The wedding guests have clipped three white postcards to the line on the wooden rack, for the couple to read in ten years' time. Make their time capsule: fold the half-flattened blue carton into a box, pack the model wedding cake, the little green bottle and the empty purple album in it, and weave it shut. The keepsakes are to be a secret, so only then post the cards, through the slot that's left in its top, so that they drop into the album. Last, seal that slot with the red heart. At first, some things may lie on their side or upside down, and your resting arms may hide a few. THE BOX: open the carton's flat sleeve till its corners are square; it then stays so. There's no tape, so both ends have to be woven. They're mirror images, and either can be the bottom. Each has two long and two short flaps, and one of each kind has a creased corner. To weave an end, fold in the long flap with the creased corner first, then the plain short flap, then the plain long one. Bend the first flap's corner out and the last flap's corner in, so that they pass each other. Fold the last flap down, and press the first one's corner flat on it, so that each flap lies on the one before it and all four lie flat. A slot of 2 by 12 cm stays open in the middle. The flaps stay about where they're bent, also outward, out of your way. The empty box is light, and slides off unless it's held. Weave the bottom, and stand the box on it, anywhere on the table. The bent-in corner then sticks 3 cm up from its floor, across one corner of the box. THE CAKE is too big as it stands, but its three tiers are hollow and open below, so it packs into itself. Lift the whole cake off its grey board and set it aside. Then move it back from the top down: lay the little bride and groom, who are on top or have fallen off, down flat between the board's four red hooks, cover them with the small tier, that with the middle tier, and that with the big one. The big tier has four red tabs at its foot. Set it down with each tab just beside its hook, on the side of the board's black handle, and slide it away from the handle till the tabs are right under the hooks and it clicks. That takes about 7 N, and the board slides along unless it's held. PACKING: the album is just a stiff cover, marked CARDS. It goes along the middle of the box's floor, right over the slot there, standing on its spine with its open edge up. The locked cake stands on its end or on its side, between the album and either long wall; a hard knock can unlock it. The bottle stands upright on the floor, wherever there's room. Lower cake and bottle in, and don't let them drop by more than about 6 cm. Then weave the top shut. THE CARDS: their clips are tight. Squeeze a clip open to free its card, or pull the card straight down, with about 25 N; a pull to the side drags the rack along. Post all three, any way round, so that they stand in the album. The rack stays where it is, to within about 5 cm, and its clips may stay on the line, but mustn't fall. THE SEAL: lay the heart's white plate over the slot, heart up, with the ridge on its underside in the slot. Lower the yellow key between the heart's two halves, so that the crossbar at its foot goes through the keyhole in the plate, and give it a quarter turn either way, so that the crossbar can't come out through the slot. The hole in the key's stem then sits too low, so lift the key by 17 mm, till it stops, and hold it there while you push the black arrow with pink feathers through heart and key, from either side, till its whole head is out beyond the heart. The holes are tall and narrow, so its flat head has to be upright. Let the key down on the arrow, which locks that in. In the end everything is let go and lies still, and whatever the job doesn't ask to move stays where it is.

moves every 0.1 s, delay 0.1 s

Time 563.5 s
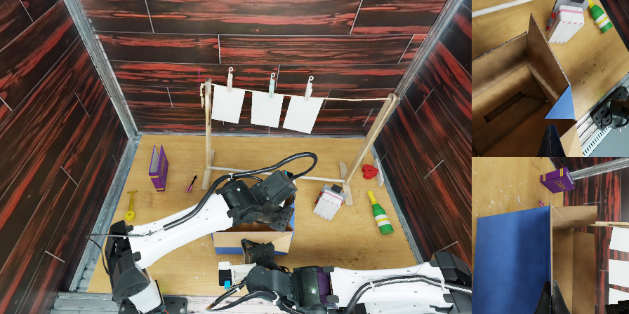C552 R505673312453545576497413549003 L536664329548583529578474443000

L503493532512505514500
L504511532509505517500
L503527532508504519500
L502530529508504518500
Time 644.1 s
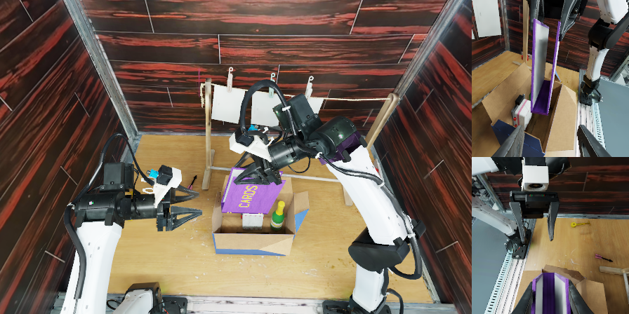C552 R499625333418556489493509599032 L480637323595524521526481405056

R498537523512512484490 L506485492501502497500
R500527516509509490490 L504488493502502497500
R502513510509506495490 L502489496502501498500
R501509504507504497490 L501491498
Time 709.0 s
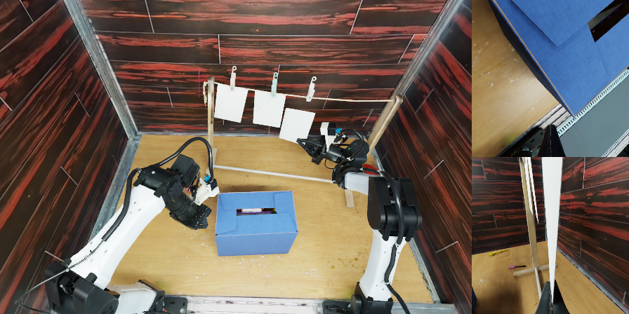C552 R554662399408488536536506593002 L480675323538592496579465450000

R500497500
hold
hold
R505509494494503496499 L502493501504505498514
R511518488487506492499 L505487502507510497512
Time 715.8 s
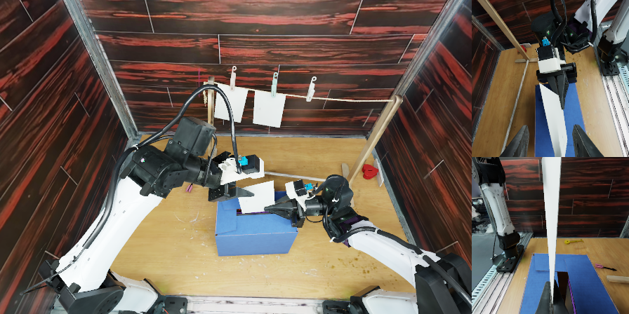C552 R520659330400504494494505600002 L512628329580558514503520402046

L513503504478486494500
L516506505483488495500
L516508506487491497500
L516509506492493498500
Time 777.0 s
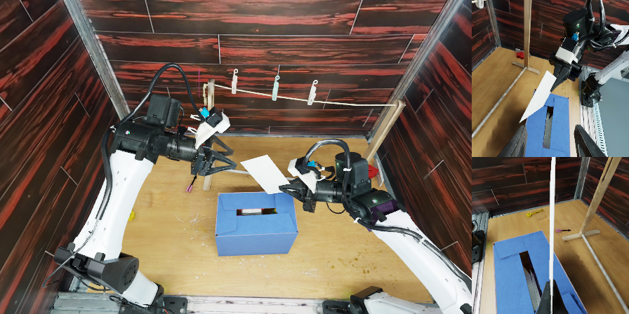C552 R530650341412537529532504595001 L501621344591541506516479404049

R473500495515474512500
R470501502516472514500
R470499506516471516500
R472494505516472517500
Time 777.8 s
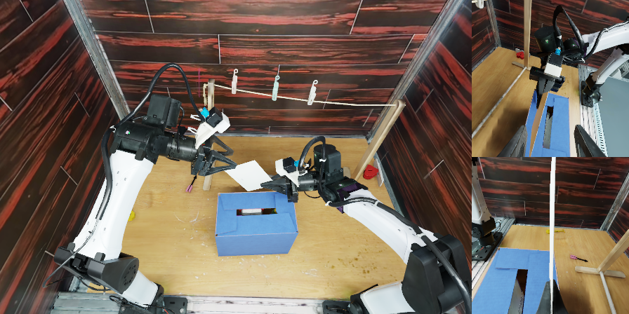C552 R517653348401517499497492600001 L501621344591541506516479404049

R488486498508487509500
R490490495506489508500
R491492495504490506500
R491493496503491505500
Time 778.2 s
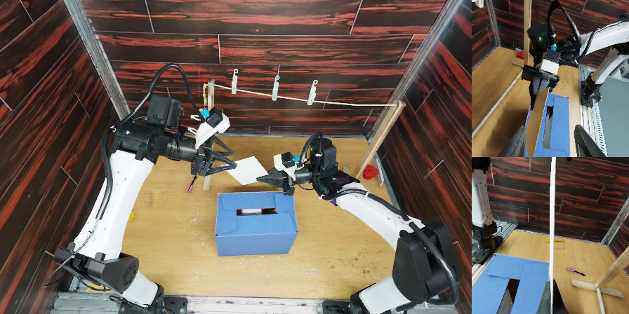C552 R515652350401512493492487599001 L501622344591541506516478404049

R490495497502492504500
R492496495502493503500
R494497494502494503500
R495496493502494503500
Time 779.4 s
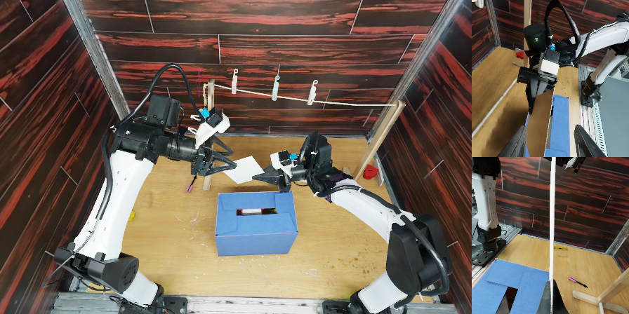C552 R512650350401509486485484598001 L501622344591541506516478404049

R501502500
R501502501
hold
hold
L502501501509500501500
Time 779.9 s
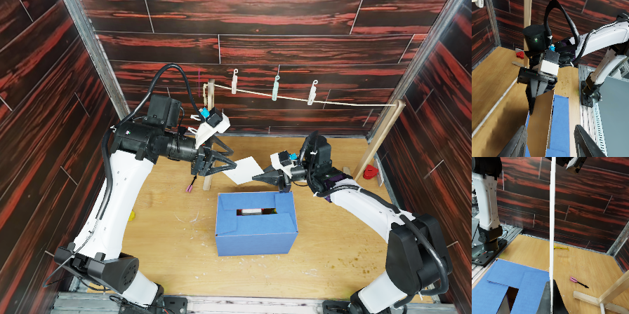C552 R512650350401509486485484598001 L501622344591541506516478404049

L505502501517500501500
L507501501525501502500
L508494501531501501500
L511491503532502501500
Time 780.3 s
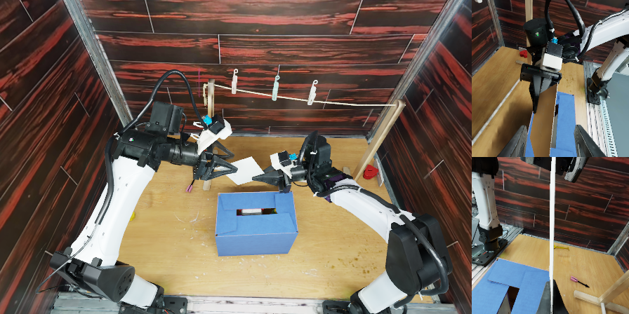C552 R512651350401509486485485598001 L502626344590542511516491402049

L514493507529501500500
L511493508522500500500
L511495509515499500500
L510493508511499500500
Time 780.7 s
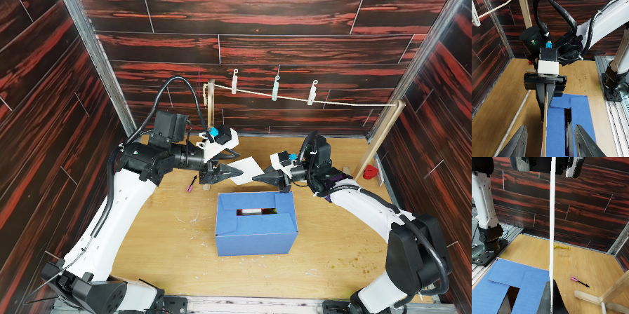C552 R512651349401509486485485598001 L505627345590540518515509402049

L510494505508500499500
L510496504506500499500
L510498504504499499500
L509498503504499499500
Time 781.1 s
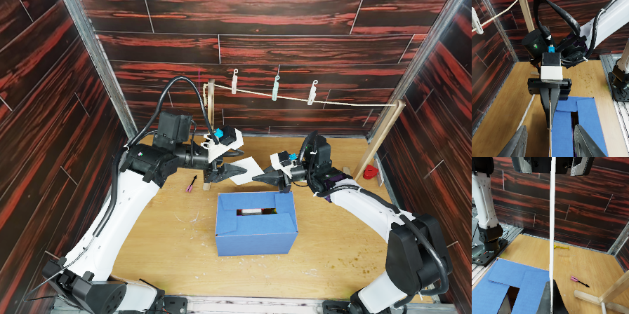C552 R512651349401509486485485598001 L508627345590539519514514402049

L508498503503499499500
L507497504
L505496503
L504496502
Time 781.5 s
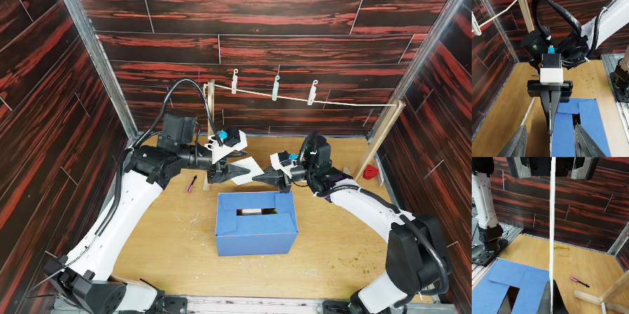C552 R512651349401509486485485598001 L510627346590538520514516402049

L503497502501499500460
L503497502501499500460
L503497502501500500469
L503497501501500499490
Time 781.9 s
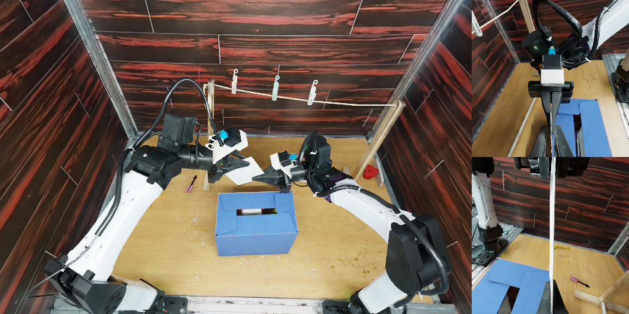C552 R512651350401509486485485598001 L510627346590538520515516402001

L502497502
L502497502
L502497501
L502497501
L502497501
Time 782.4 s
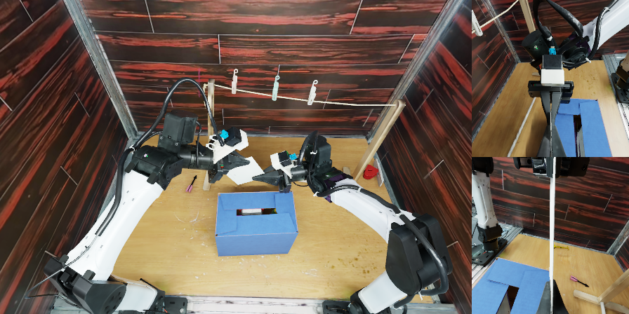C552 R512651350401509486485484598001 L510627346590538520515516402001

L501497501
L501497500
L501497500
L501497500
L501497500
L501497500
L501497500
L501497500
L501497500
L500497500
L500497500
L500497500
L500498500
L500498500
L500498500
L500498500
L500498500
L500498500
L501498500
L500498500
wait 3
R499500499500500500524
R499500499500500500524
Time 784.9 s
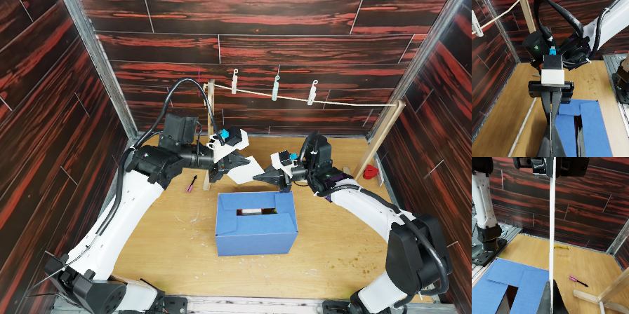C552 R512650350401509487485484598008 L511626346590537520515517403001

R500500499500500500516
R503500502 L498511498496499503499
R503500502 L497513499495498504499
R503500502 L497513499495498504499
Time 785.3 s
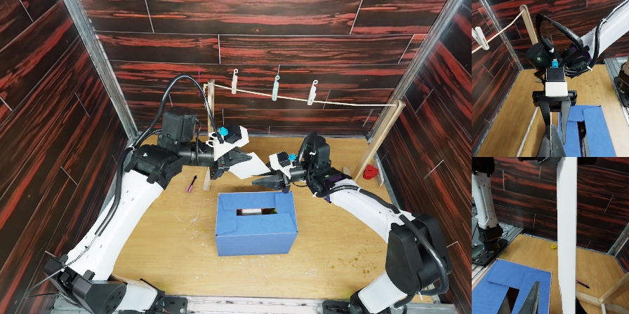C552 R512650349401509486484484598024 L511623346592534521514520403001

R502500502 L497513499495498504499
L498511499496498503499
L498509500497499502499
L499507500
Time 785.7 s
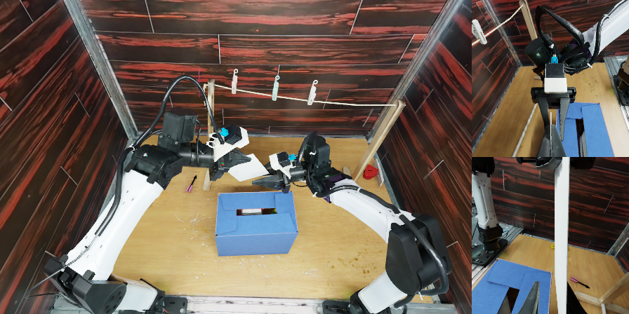C552 R512650349401509486484484598024 L511625346591537521515518403001

L499504500
R509502497499498500500
R517504495498496500500
R530505493497495500500 L499500500500499500499
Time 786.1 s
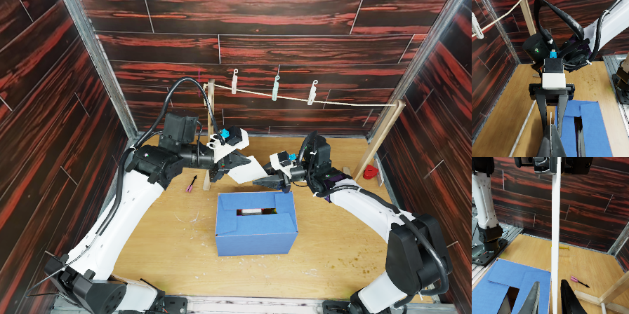C552 R513651350401509486485486598024 L511627346590538520515516402001

R539504491497495500500 L499500500
R531501489499495500500 L499500499
R523490495502497502500 L496502497498497502499
R517481502506500503500 L493505494497495504499
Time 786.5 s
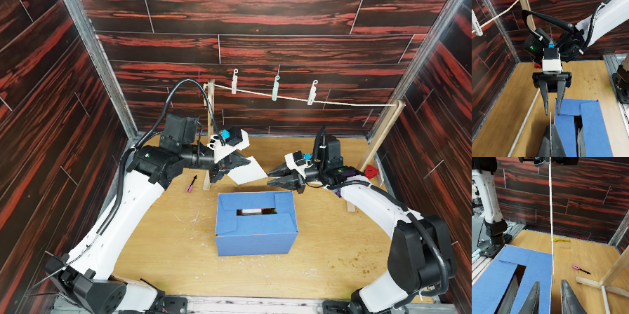C552 R525654351402510486485490598024 L511628347590539521516515402001

R510482501505500503500 L486511486493490507499
R506485499505499502500 L482516479491487509499
R502487495504498502500 L478520471488485512499
R501488494503497502500 L476523469487484513499
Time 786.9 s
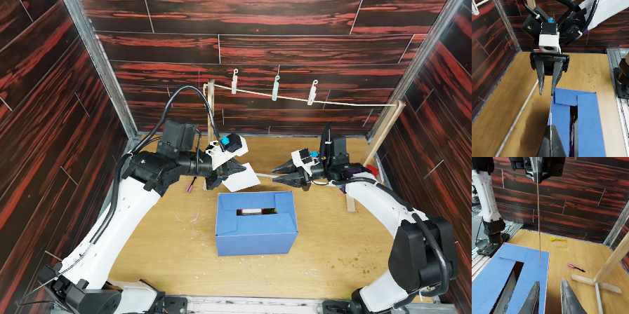C552 R527652353401510488487487598024 L506632341584548526524511404001

R500491494502497502500 L480521476488486512499
R500491494502497502500 L484525475487487515499
R500492496502498502500 L489527473486488518499
R500493497 L506523474487497520499
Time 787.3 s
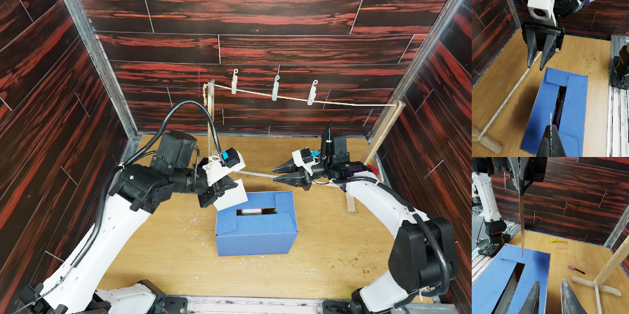C552 R527651352401509487485486598024 L503639332573563528532505405001

R500495498 L518515478490504520499
R500497500 L530506494494509515499
L535507503495512513499
L532507506495513511499
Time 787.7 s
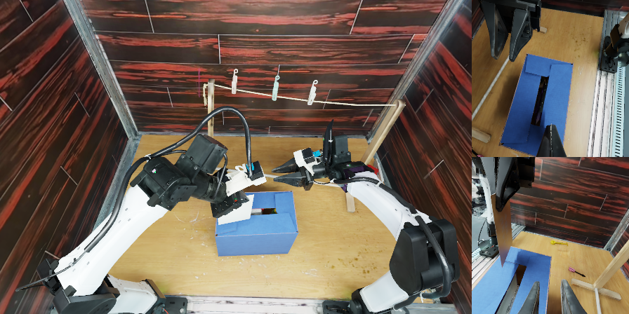C552 R527649351401509486485485598024 L512643327563576516522502402001

L529502510499512507499
L523500508500511503499
L518499507501509501499
L516498506501508500499
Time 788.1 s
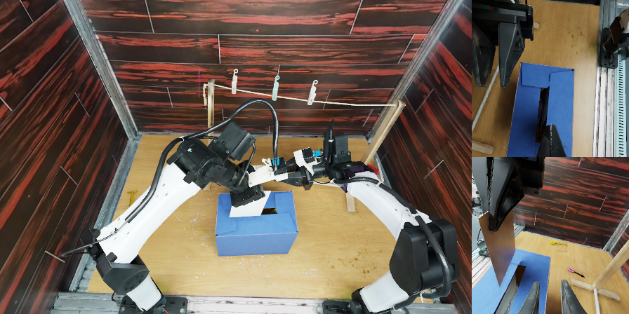C552 R527649351401508486485484598024 L521644332559580510513502401001

L515498505501507499499
L514498503500507499499
L512498502499506499499
L509497500499505499499
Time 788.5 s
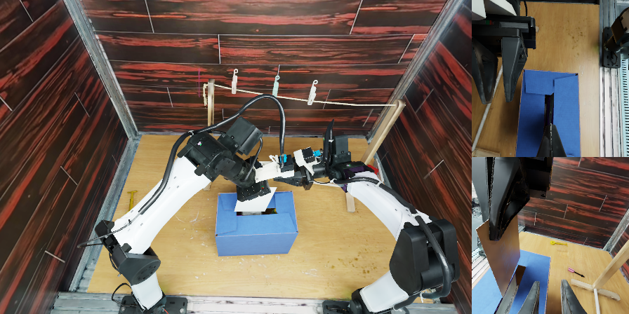C552 R527649351401508486485484598024 L524644335559580508509504400001

L508500499499504499499
L508502499498503500499
L509503501498503500499
L510503502498503499499
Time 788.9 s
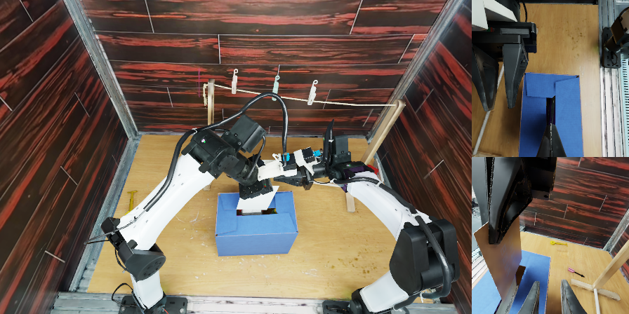C552 R527649351401508486485484598024 L526644336559580508507504400001

L507502500498503499499
L506500498
L505498498
L505498498
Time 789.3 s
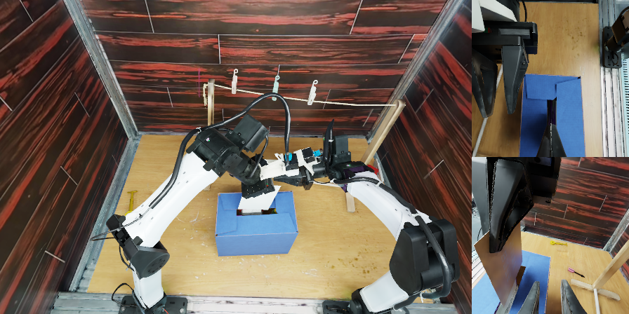C552 R527649351401508486485484598024 L526645336559581507507503400001

L505498498
L504498498
L504499498
L502500498
hold
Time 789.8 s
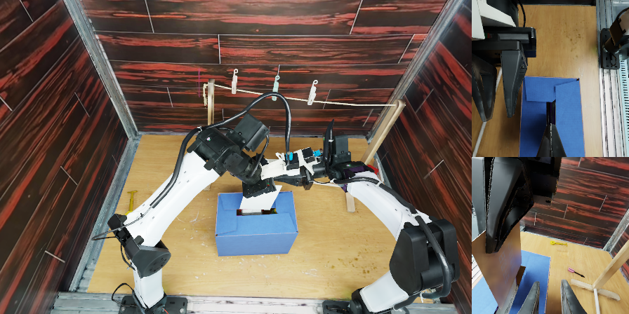C552 R527649351401508486485484598024 L527645336560580505505502400001

hold
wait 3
L499502501503499500499
L497505501506499500499
L496506501507499500499
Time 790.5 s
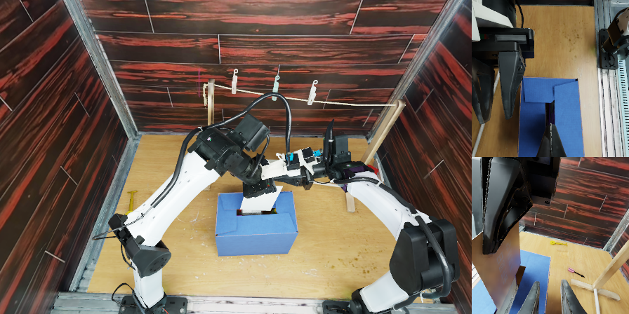C552 R527649351401508486485484598024 L528647335559580504504501400001

L495501502508498499499
L496494504509498497499
L496494505508498497499
L497498505506498498499
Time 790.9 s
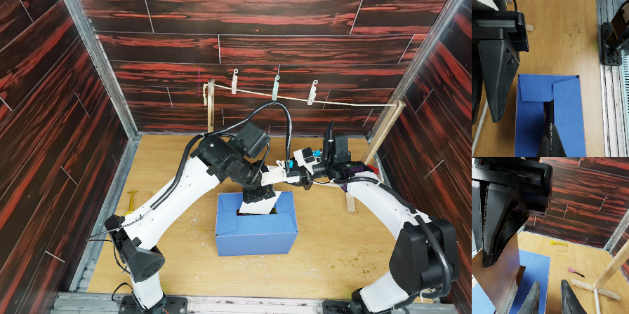C552 R527649351401508486485484598024 L527650335559581506504504400001

L497500504505498498499
L497501504505498498499
L496500503505498498499
L496498503505498498499
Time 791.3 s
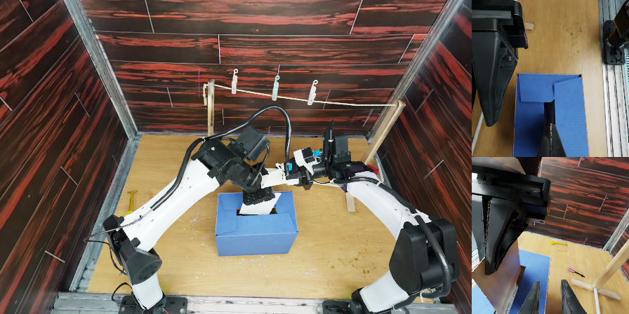C552 R527649351401509486485484598024 L527653335559581506504504400001

L496497503505498498499
L495497505505498498499
L493498506505497498499
L492498508505497498499
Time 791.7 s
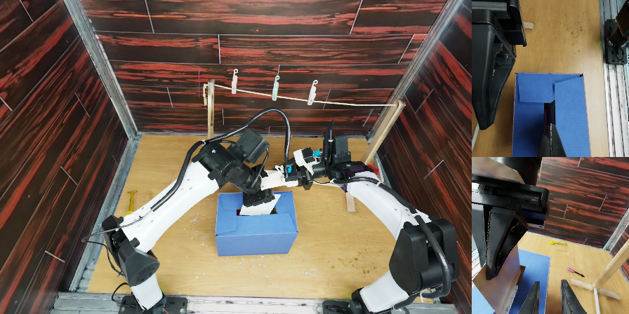C552 R527649351401509486485484598024 L528655335559581506504504400001

L492497507505497498499
L493497507505497498499
L493499507505497498499
L493499506504497498499
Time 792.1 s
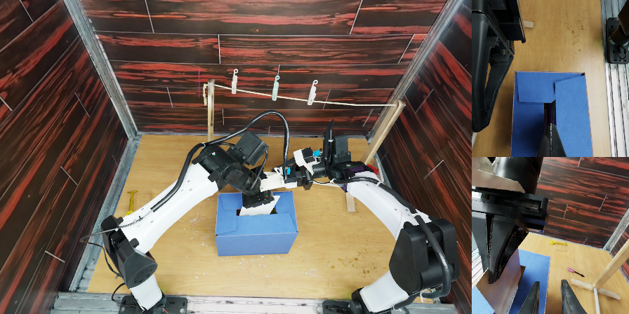C552 R527649351401509486485484598024 L527657335559580506504505400001

L494500506504497498499
L494501506504497499499
L494502505504497499499
L494505504503498499499
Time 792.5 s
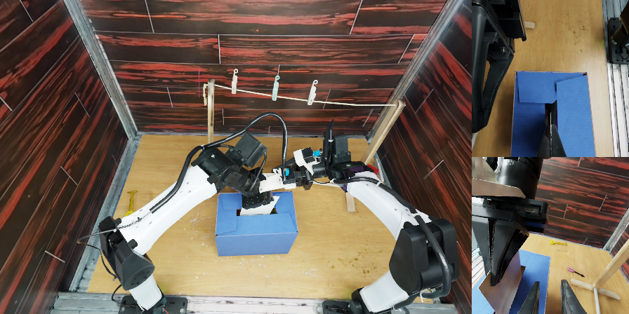C552 R527649351401509486485484598024 L527658336560579508504506400001

L495507503
L495509503501498500499
L495512503
L494514503
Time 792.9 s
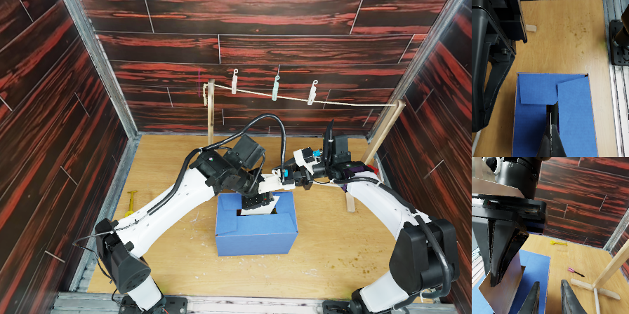C552 R527649351401509486485485598024 L528658336563577509505508400001

L500500500500500500499
hold
hold
L498500502
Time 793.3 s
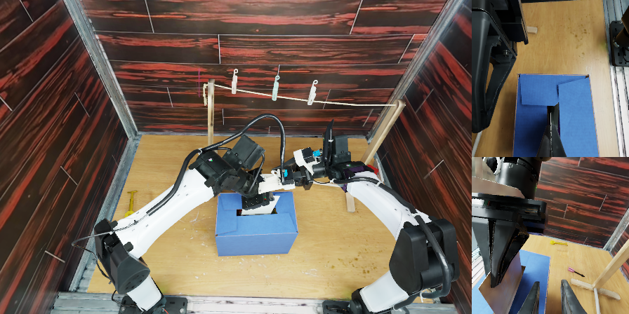C552 R527649351401509486485485598024 L528658336563577509504508400001

L498500502
hold
hold
hold
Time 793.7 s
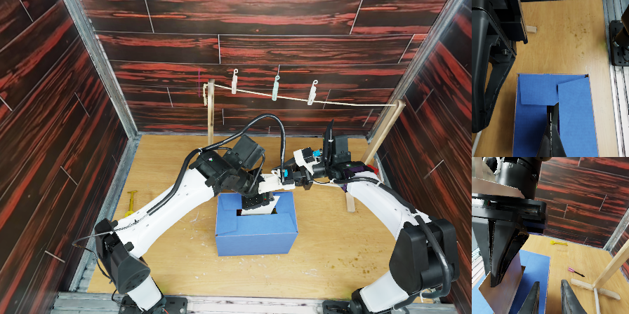C552 R527649351401509486485485598024 L528658336563577509504508400001

L500497500
L500494500
L500493500
L498494498498499501499
L497497495496498502499
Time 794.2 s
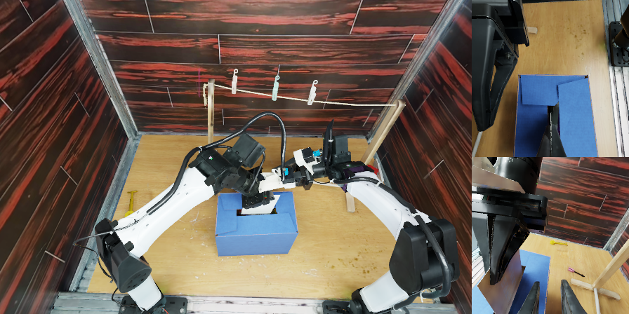C552 R527649351401509486485485598024 L528656336563577509504508400001

L496502494496498502499
L496506494497498501499
L497509497498498500499
L497511497498498500499
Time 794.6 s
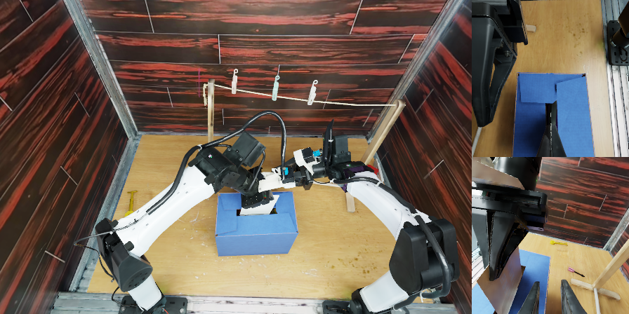C552 R527649351401509486485485598024 L527658335561579507504506400001

L498506499
L499502500501498497499
L500501500501498497499
L499501499501498497499
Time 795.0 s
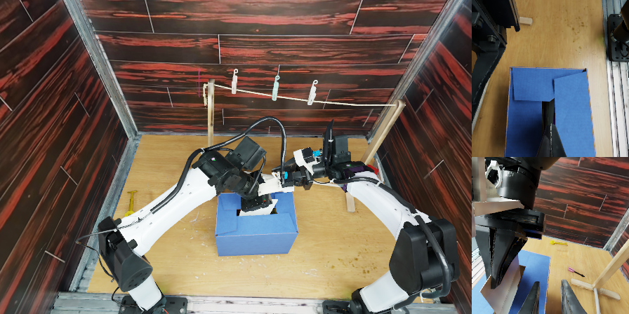C552 R527649351401509486485485598024 L526662335559581506504504400001

L498498501501497497499
L497498502502497496499
L496498503502496496499
L495497503502497496499
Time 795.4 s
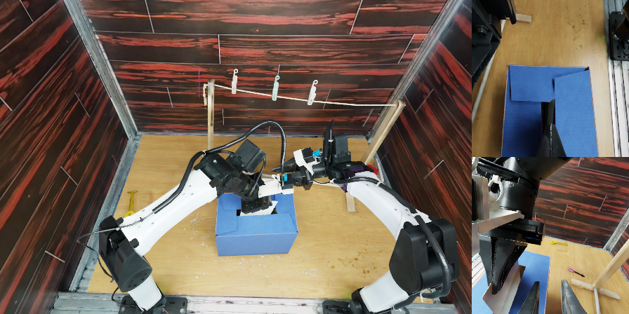C552 R527649351401509486485485598024 L526664335559581506505504400001

L496496503502497496499
L496498503503498496499
L497498501503499496499
L497499500503499495499
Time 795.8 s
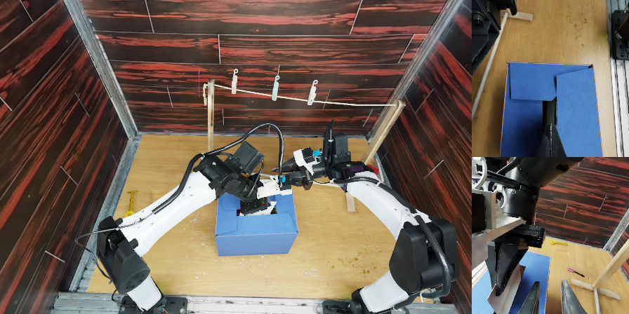C552 R527649351401509486485485598024 L526667335559580506505504400001

L497498501503499494499
L496497501502499494499
L497496502503499493499
L497497502503499492499
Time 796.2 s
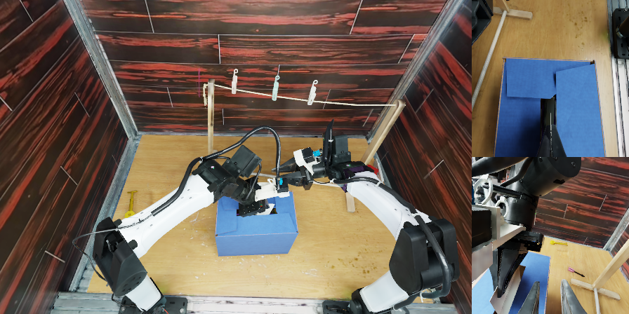C552 R527649351401509486485485598024 L525669336561579507506504400001

L497497500503500493499
L497497501503500492499
L498496501503500492499
L498497500503500492499
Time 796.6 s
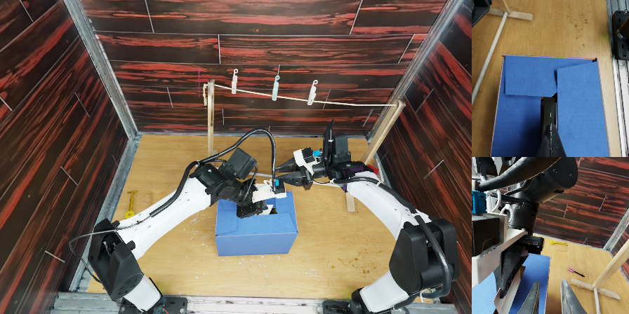C552 R527649351401509486485485598024 L524671336564577506506503400001

L498497500504500492499
L498497501504500491499
L498496501504500492499
L499493502504500493499
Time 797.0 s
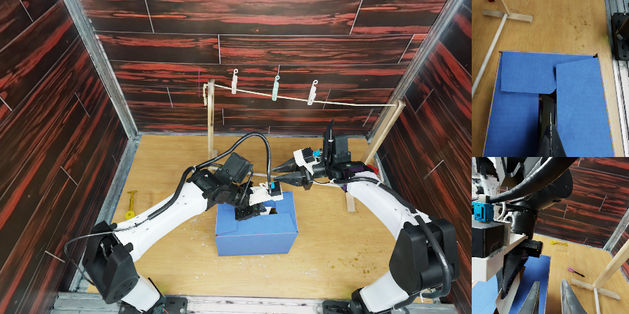C552 R527649351401509486485485598024 L523674335567574507506503400001

L501491501503500494499
L503490499503500496499
L504491498502501497499
L504492497
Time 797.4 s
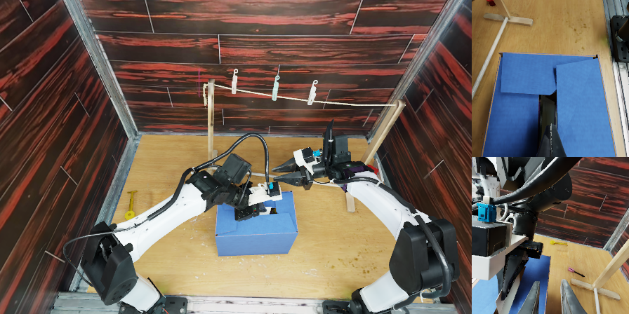C552 R527649351401509486485485598024 L524674336568573506506503400001

L502492499502500498516
L502492499502500498516
L502492499502500498512
L502492499
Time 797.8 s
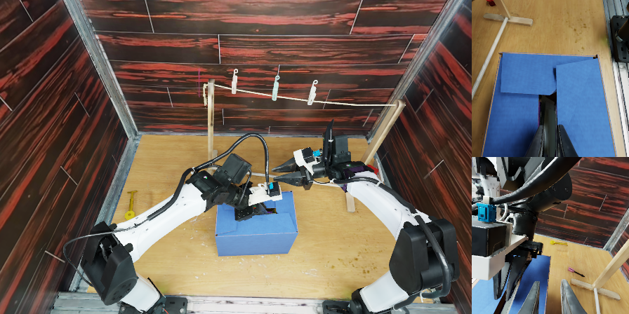C552 R527649351401509486485485598024 L524674335568573506506503400016

L502492499
L502492500
L501492501
L500493501
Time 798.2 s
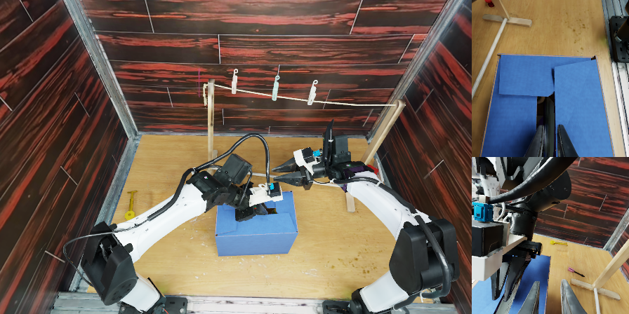C552 R527649351401509486485485598024 L524673335568573506505503400016

L500494501
L500496501
hold
hold
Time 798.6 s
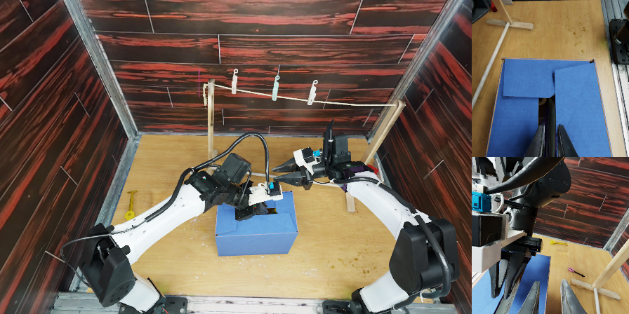C552 R527649351401509486485485598024 L524672335570572507505505400016

hold
R508508502497504496500 L493497496497501502500
R517516504493508493500 L485494490495502504500
R528520508490513490500 L486487494497501502500
R537522511489517489500 L488483497500500500500
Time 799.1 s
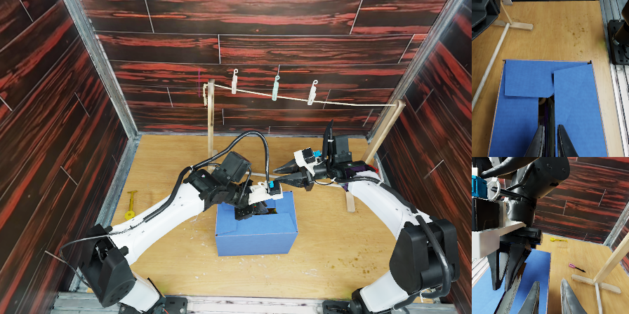C552 R531653353401512491490491599024 L523669334569572506505504400016

R529515507492514491500 L491487500
R530514504493514491500 L494494499
R532514503492514491500 L495501499
R527513500493512492500 L495505498
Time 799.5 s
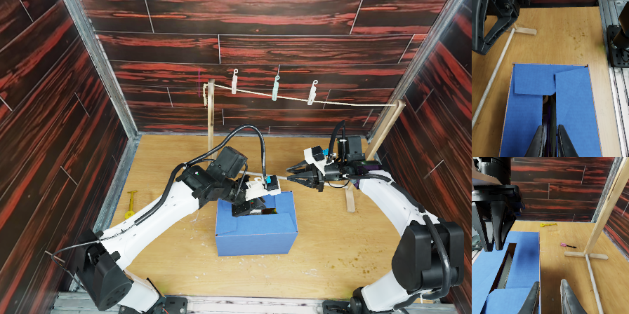C552 R541657358402521506506500600024 L522664335570571509506506400016

R531515503492514491500 L496504498
R533517503492515491500 L496504498
R528513501493512492500 L496504498
R532514502493514492500 L497503499
